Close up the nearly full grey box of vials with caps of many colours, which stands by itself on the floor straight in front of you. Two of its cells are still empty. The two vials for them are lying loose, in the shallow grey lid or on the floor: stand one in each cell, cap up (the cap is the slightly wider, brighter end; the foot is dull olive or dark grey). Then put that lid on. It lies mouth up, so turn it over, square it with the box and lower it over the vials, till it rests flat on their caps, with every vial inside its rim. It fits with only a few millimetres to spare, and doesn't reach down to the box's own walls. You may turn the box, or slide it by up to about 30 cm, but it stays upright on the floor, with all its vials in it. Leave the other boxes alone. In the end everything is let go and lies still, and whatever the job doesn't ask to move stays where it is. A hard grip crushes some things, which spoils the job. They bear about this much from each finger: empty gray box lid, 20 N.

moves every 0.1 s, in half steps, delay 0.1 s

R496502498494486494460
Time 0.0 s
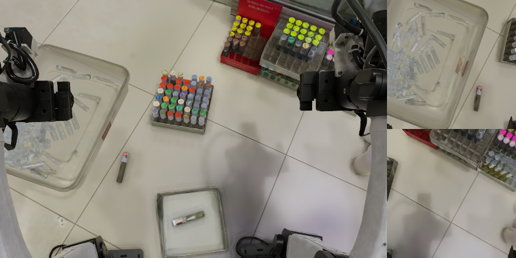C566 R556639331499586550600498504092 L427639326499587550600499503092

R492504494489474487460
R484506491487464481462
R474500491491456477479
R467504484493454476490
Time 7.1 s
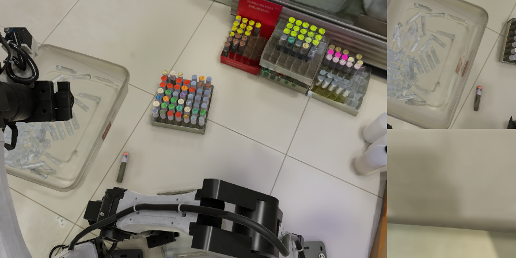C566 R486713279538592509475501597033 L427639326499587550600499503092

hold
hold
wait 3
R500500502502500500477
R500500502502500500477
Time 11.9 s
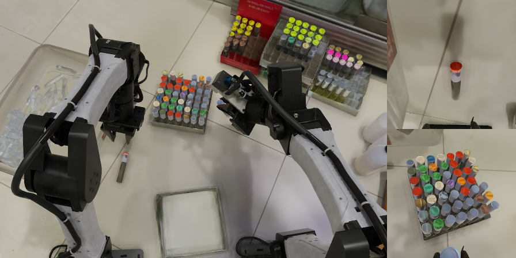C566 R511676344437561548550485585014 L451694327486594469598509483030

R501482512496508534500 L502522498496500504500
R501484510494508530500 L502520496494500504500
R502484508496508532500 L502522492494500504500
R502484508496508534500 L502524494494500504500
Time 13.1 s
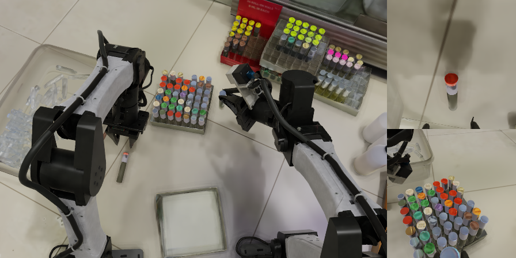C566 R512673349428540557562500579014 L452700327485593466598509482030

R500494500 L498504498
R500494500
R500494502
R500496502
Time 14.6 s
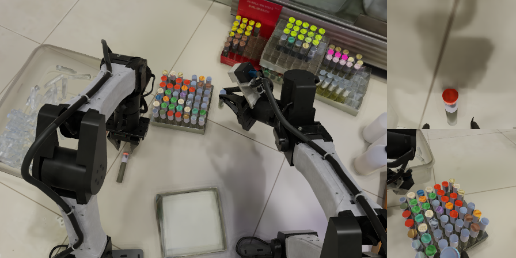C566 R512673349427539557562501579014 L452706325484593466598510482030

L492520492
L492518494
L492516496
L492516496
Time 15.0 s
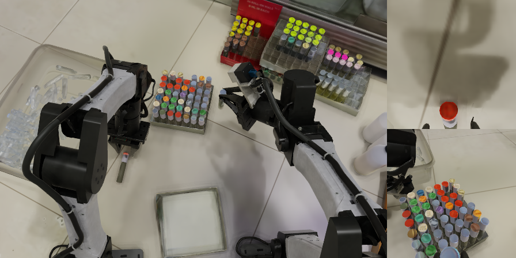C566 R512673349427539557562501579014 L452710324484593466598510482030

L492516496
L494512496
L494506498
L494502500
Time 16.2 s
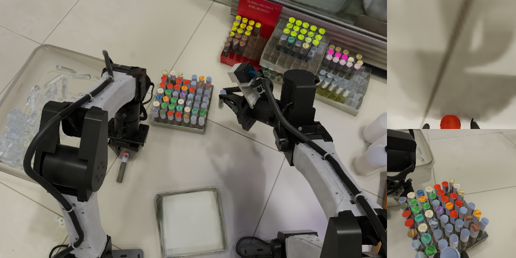C566 R512673349427539557562501579014 L451713324484592465598510482030

hold
L500500500500498500479
L500500500500498500479
L500500500500500500491
hold
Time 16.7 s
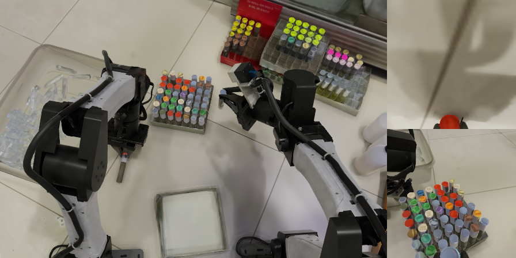C566 R512673349427539557562501579014 L451713324484592465598510483014

hold
hold
L500500500500500500505
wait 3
L504470504
L510440507
L523402527
L535378554512500497500
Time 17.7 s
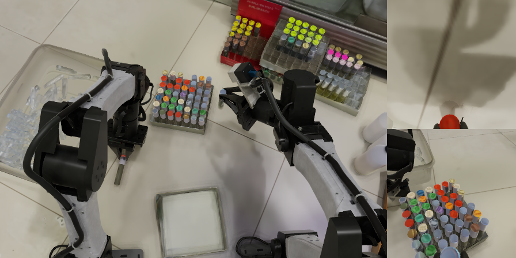C566 R512673349427539557562501579014 L450708322483590460598511482014

L539392562525504487500
L541418556533510480500
L540432542535516474500
L542428544542522468500
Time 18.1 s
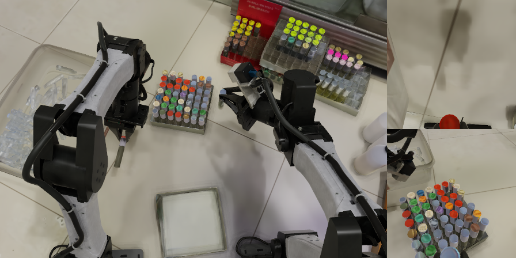C566 R512673349427539557562501579014 L453695329485593467598509481014

L545424549546526464500
L546426547544528462500
L546430545542528462500
L546434543542530462500
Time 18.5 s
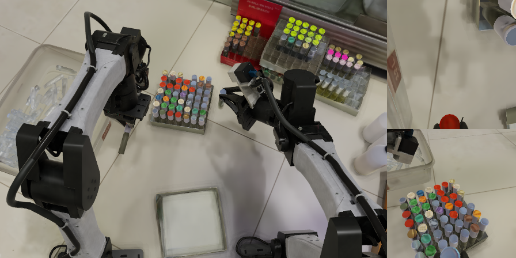C566 R512672349427539557562501579014 L457688336496599489596501472014

L544436540540530462500
L540440534538528464500
L540448530536528464500
L540450530536530464500
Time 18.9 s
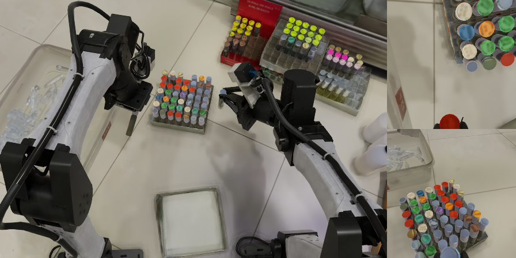C566 R512672349427539557562501579014 L462681345512599510591493459014

L541450528536530464500
L543448528538532464500
L543450526538532464500
L543450526538532462500
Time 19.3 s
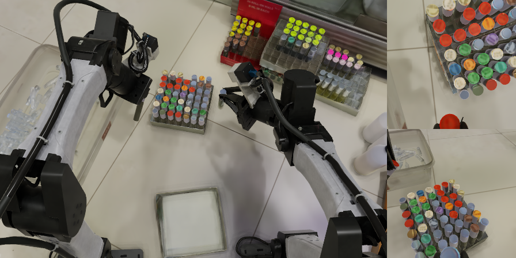C566 R512672349427539557562501579014 L466678353528592527584490447014

L543452524538532462500
L545450524538532462500
L545450520538534464500
L545450518540534464500
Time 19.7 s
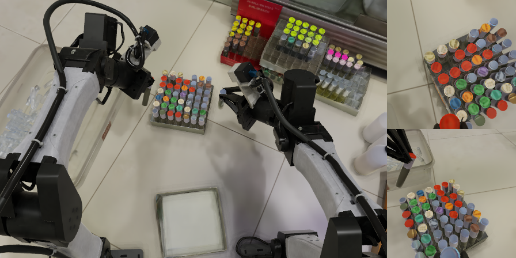C566 R512672349427539557562501579014 L471675361548578541574489434014

L543452516540534462500
L541452512538534462500
L542454510538534462500
L542460508538536464500
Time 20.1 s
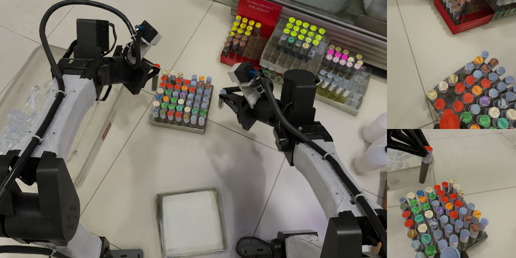C566 R512672349427539557562501579013 L474672367562562549565494425014

L540472506528532469500
L536486506515526477500
L532494506509522480500
L524494499507516486500
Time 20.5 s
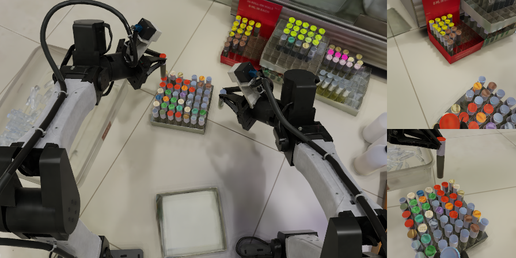C566 R512672349427539557562501579013 L478670372574545550556500417014

L522494497503512490500
L520496497500510492500
L520500501500508492500
L522500503500508492500
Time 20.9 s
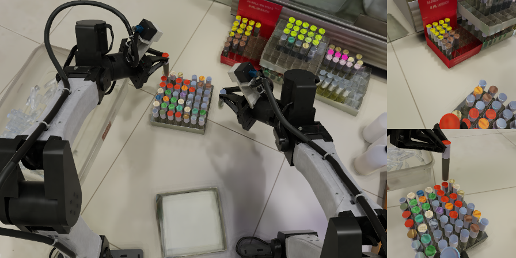C566 R512672349427539557562501579013 L479671373576543549554500416014

L524500501500508492500
L522498499498508494500
L520494495498508494500
L518488493500508494500
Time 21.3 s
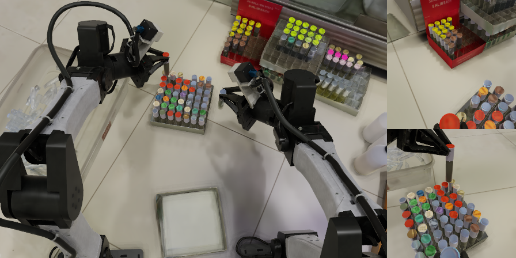C566 R512672349427539557562501579013 L479673375576542549554500416014

L518486493500508494500
L518486493500508494500
L518486493500508494500
L518486495500508494500
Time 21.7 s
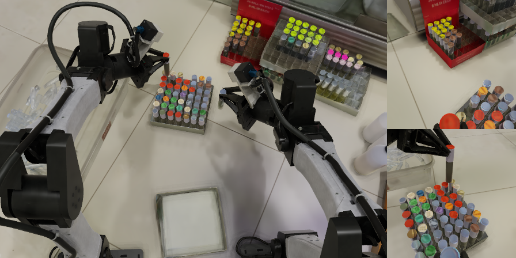C566 R512672349427539557562501579013 L479673375576542549554500416014

L514486497500506496500
L508488498
L504488502
L502490504
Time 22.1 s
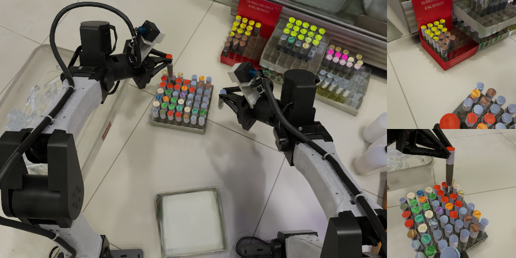C566 R512672349427539557562501579013 L481672373579541546551498414014

L502492504
L500496502
hold
hold
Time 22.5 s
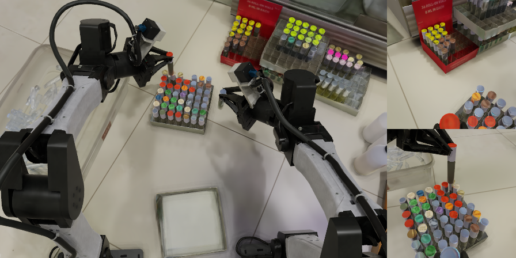C566 R512672349427539557562501579013 L482671374579540546551499414014

hold
L496508494502498498500
L493514488506498494500
L493530486
L495544478494500498500
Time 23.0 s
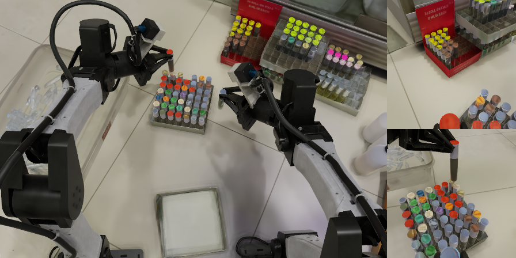C566 R512672349427539557562501579013 L482672374579537548551502414014

L497544484
L497550488
L495556488494500500500
L495558486492498500500
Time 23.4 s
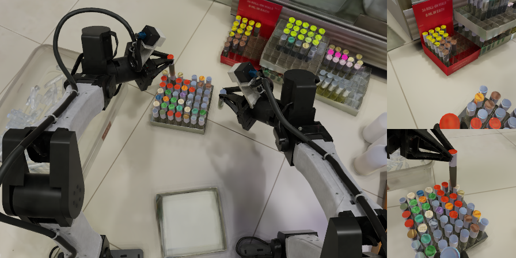C566 R512672349427539557562501579013 L482676374580536548551503414014

L495550486492498500500
L495548486490498501500
L495554486490498501500
L493560486488498501500
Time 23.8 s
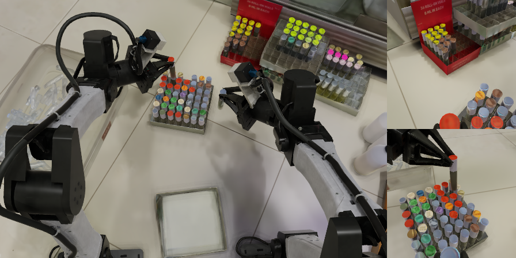C566 R512672349427539557562501579013 L482676374580534548550504414014

L491566485488496501500
L491564485486496503500
L491564483484496503500
L489564483482494505500
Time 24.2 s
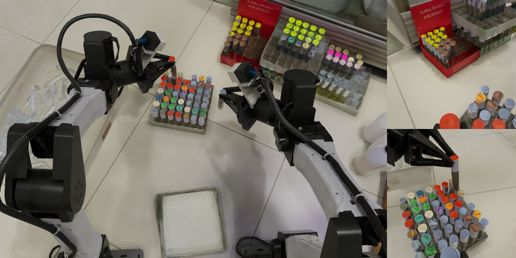C566 R512672349427539557562501579013 L483676374582532548549506413014

L489564485482494505500
L489564485482494505500
L487564485482494505500
L489562485484494505500
L489562487484494505500
L489562487484494505500
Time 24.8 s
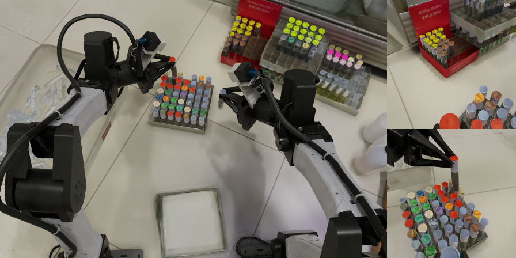C566 R512672349427539557562501579013 L483676374582532547548505413014

L489560487484494505500
L489560487484492505500
L488532493490492505500
L488504499494492506500
L488486497494492506500
L488470497494492506500
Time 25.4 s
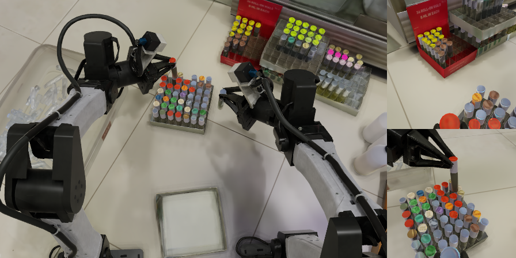C566 R512672349427539557562501579013 L483676373582533546548502412014

L488472497496492506500
L488476499498494504500
L488476501502494504500
L490474505506494504500
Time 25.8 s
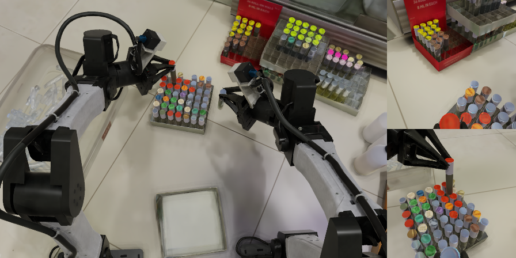C566 R512672349427539557562501579013 L483677371581538544549496413014

L490474505508494504500
L490474507508494504500
L490474507508494504500
L492474508510496503500
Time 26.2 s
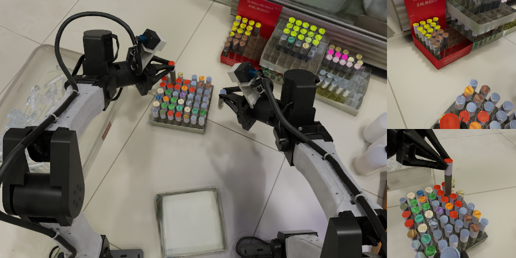C566 R512672349427539557562501579013 L482677371581539544550495413014

L494476506508498500500
L496478504508500500500
L498482504506500498500
L498488504
